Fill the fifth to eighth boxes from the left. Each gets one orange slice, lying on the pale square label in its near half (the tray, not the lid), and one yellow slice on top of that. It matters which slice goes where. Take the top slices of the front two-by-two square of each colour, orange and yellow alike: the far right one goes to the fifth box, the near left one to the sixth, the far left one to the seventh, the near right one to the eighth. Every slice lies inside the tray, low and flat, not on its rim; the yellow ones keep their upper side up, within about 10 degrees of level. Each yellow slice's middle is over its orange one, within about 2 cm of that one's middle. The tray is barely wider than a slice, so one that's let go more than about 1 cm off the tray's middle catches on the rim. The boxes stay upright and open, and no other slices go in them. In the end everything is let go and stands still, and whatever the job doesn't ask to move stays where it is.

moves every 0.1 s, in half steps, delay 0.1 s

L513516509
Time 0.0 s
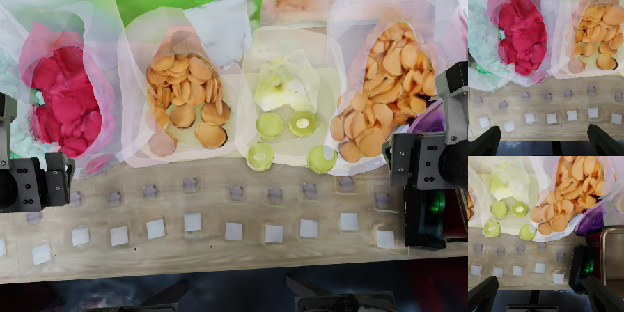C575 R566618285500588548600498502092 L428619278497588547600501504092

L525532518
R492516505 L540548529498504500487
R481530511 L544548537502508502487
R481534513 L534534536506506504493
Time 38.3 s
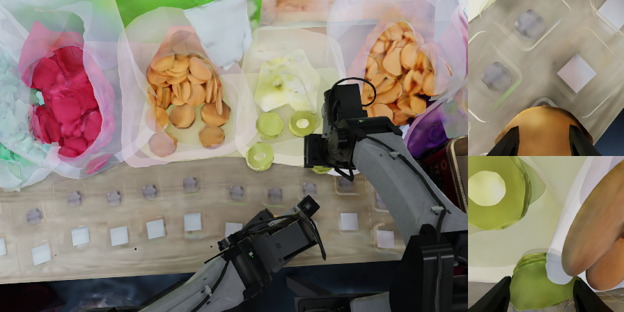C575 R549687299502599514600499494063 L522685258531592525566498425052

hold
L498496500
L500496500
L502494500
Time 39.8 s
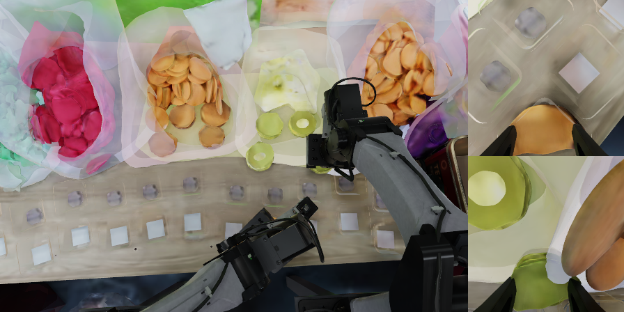C575 R549687299502599514600499494053 L522686258531591526566499425060

R500500500500500500494 L500466500
R496486504500500500504 L481448515496494504500
R489474509 L464428530496488504500
R489470511 L464428532498486500500
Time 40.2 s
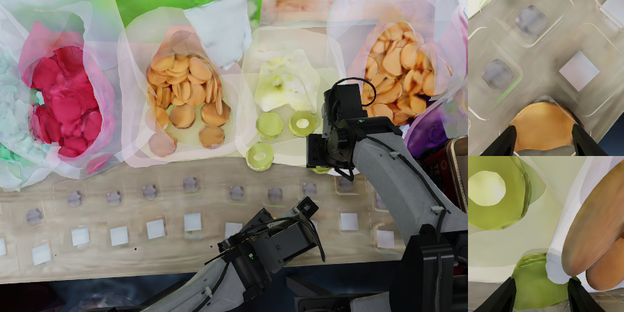C575 R549687299502599515600499494053 L521684259529592526567499426060

R489458511 L445442541496484500500
R492452501 L435462542494484504500
R490448493 L425472549492482503500
R480446473498490500500 L423474549492484503505
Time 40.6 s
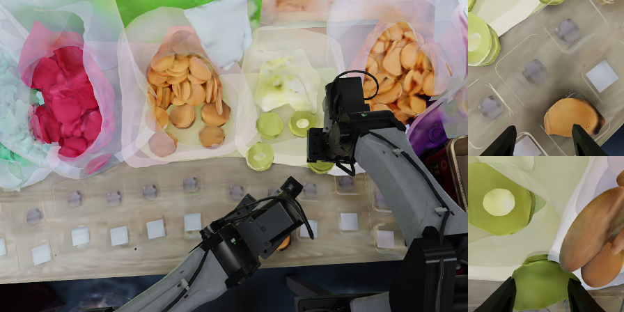C575 R549683302502599516600499494053 L513679266525592529575500434060

R469446454498480500500 L429472547494488500505
R460444439500472500500 L431474544494490500500
R457454427500468500500 L433476544492492497500
R457470417498464500500 L433478542492492497500
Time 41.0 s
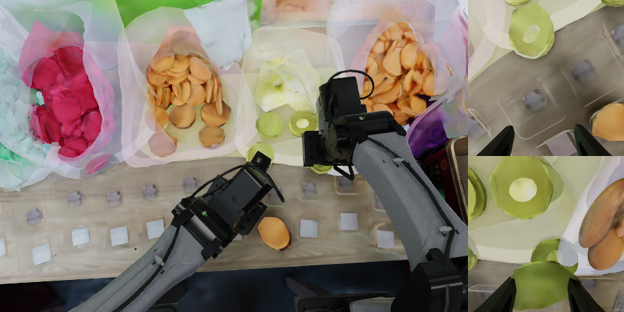C575 R545679299501599516600499500053 L501678275519593530583501444064

R457480415496464500500 L435478544492492497500
R457484417496464500500 L437476544494492498505
R457482421498464500500 L441476546494492496505
R457484421498464502500 L439480546492492497500
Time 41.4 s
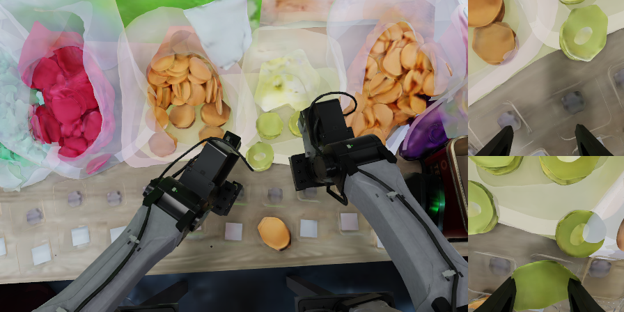C575 R538677287499599516598498519053 L487677284514594531589502454067

R459484419498464502500 L439486546490490497500
R459486419498464502500 L439492546488490499500
R461486419498464500500 L437500544486492499500
R461492419498464500500 L437502542486492499500
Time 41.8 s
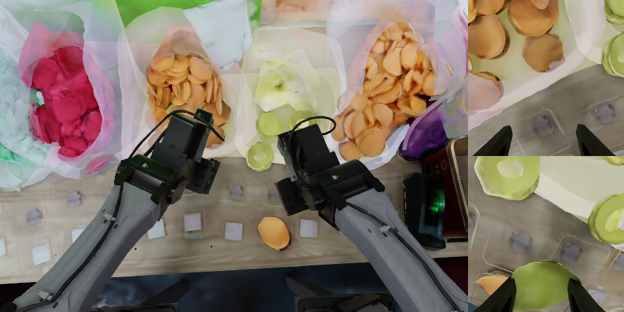C575 R531676276496599516593498536053 L476675294511594532593502464069

R463496419498464500500 L437502544486492497500
R467498424498466500500 L441502540488492497500
R474496438498474500500 L456502531488496495500
R483506453498480500500 L469512520488498495500
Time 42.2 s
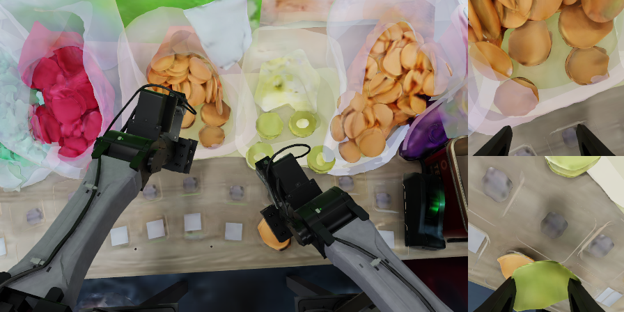C575 R524677266493599514585498553053 L464676302506595531596503473069

R490514463498484500500 L481520513490500495500
R492520469500486502500 L485526509490500495500
R489512479502488504500 L487522511492502493500
R485506489506488506500 L489518515494502494500
